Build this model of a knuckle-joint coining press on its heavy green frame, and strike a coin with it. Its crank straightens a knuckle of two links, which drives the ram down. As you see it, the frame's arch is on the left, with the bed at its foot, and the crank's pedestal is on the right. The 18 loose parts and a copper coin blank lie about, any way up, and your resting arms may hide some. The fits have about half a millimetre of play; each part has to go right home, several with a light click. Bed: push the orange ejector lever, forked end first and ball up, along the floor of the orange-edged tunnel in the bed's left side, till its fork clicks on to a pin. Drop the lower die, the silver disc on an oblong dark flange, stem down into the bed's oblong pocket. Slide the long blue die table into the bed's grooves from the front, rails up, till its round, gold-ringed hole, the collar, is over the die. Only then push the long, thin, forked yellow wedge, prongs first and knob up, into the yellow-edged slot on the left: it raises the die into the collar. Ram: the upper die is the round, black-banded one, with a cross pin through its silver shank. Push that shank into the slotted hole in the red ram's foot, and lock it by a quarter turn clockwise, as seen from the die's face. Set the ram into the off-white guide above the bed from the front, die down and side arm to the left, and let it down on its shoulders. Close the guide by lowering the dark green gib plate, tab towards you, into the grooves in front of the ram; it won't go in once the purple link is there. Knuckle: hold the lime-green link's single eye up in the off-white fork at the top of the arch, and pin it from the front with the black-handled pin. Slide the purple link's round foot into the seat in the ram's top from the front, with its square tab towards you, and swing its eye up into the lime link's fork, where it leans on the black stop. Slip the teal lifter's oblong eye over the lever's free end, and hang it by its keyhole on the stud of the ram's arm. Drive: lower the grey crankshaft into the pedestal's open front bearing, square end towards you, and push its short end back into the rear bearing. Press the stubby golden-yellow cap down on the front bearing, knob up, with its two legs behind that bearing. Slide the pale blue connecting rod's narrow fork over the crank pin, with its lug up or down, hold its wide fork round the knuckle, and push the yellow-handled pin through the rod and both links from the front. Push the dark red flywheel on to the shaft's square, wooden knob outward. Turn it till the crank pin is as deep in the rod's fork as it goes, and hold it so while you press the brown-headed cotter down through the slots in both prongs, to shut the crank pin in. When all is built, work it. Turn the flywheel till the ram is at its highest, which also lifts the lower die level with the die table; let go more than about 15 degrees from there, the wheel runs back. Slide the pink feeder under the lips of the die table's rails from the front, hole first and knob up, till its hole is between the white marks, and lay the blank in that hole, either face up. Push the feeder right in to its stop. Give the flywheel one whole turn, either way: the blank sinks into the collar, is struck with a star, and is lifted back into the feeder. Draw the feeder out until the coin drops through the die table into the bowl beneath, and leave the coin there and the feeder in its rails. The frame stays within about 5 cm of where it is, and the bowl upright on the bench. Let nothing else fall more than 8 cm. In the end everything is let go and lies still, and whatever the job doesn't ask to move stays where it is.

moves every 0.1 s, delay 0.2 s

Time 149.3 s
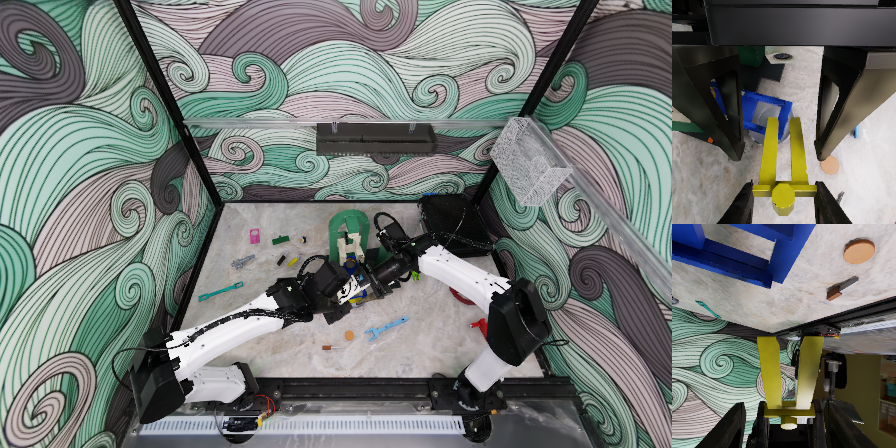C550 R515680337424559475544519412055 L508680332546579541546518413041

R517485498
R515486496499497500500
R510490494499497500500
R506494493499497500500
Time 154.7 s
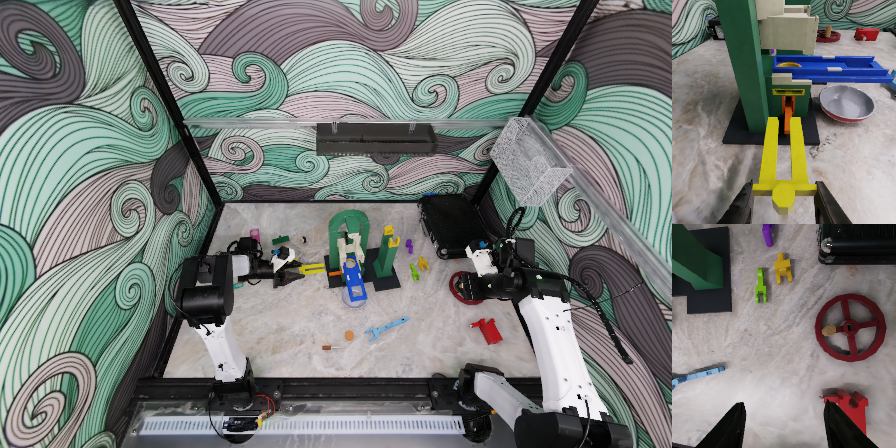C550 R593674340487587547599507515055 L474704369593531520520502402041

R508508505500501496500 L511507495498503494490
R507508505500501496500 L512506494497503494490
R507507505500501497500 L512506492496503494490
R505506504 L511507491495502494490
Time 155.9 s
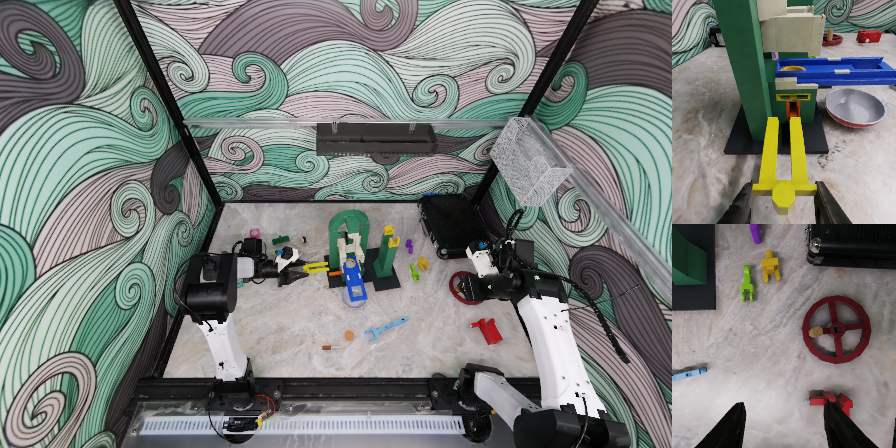C550 R596676342491588547599501516055 L477706371594527519519502402041

L502502495
hold
hold
hold
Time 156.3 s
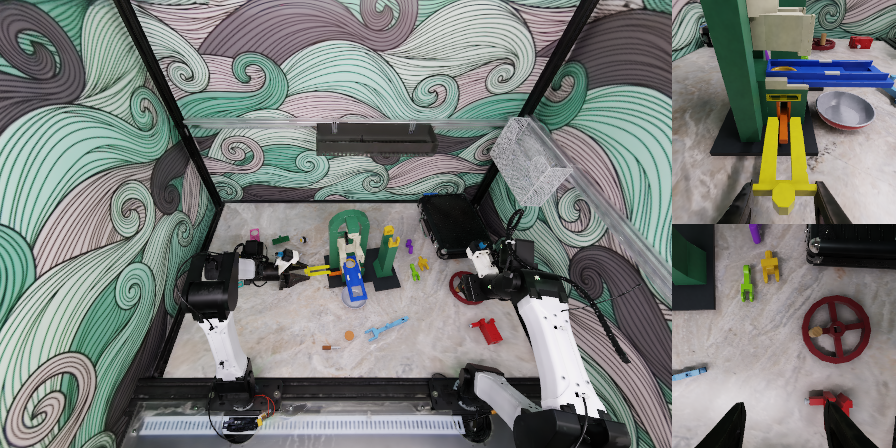C550 R596676342491588547599501516055 L478707369595525517518499402041

hold
hold
hold
hold
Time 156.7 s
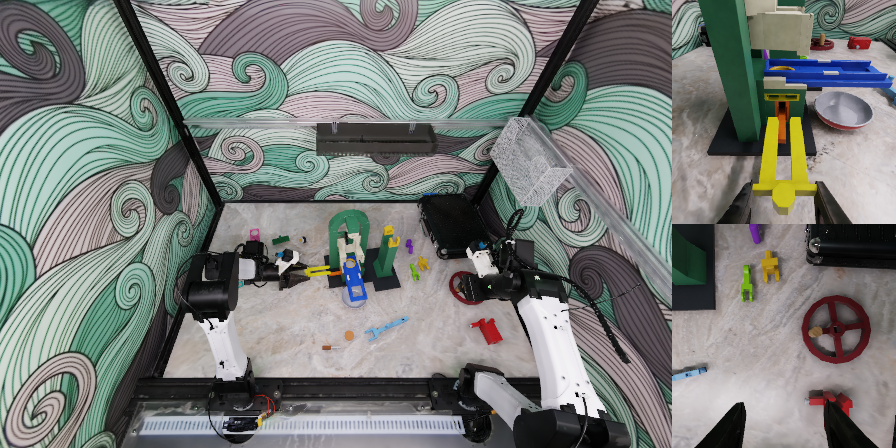C550 R596676342491588547599501516055 L478707368595526516517498402041

hold
L503499503
L506499503
L509500504
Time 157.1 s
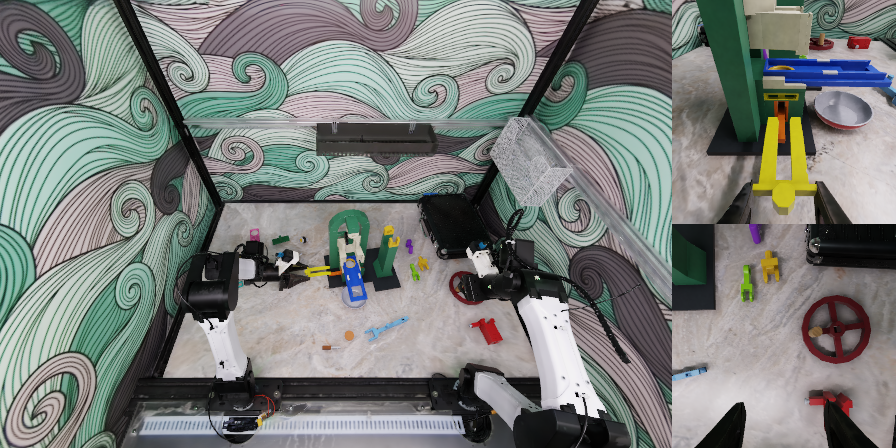C550 R596676342491588547599501516055 L478707368595526516517499401041

L509500505
L509501505
L508503504499497501490
L508504504499497502490
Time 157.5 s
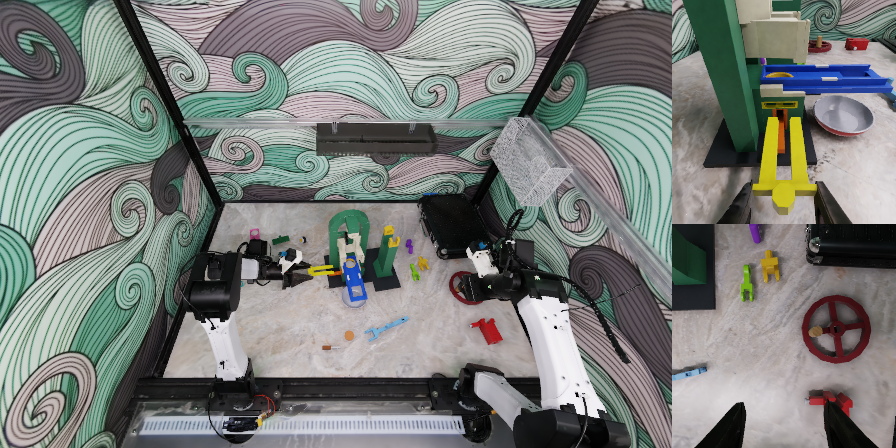C550 R596676342491588547599501516055 L482706369596524515515500401041

L507504505499497502490
L505503505500497502490
L504504505500496502490
L505505505499496502490
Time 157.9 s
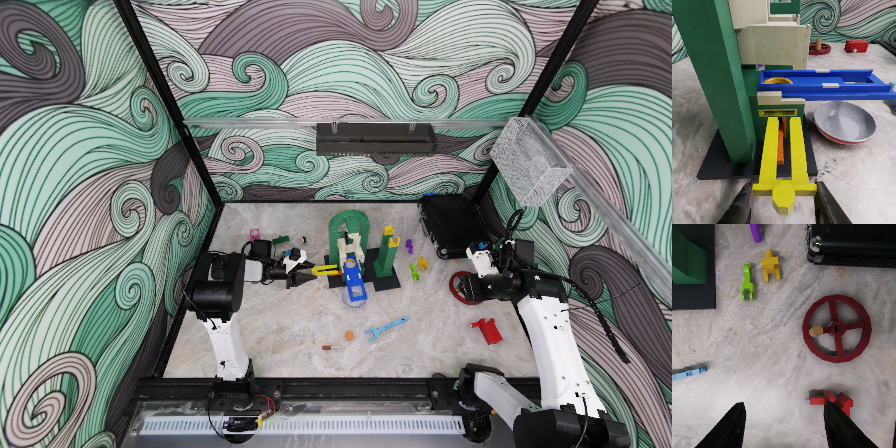C550 R596676341491588547599502516055 L485706369596524514515500401041

L504505504499497502490
L502504505500497502490
L499504504500497502490
L498504504500497502490
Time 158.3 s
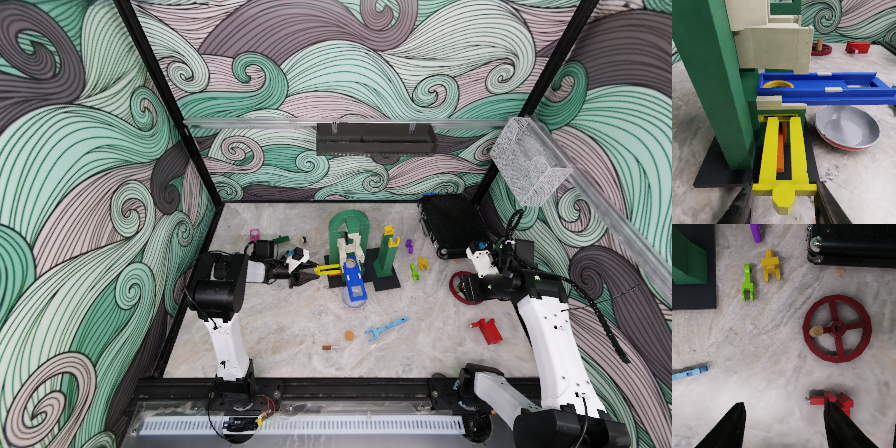C550 R596676341491588547599502516055 L487706370596524514515500401041

L498504503500497502490
L498504503500497502490
L498504502500497502490
L499503502
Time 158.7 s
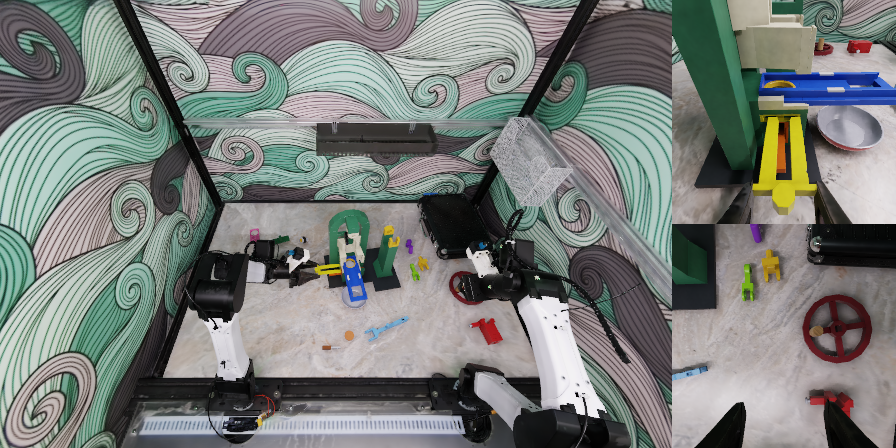C550 R596676341491588547599502516055 L486706370596525515516500401041

L499501501
hold
hold
hold
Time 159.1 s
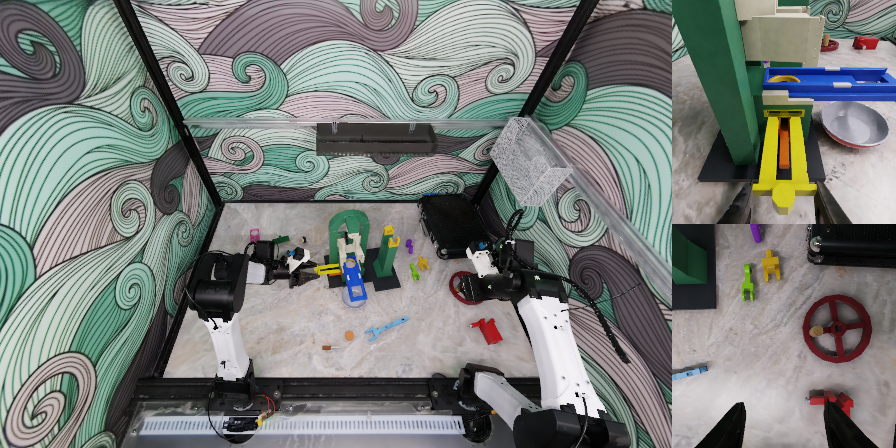C550 R595676341491588547599502516055 L486707371595526517518500402041

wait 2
L502498500
L503498500
L505498501
L506498501500500501490
L507499501
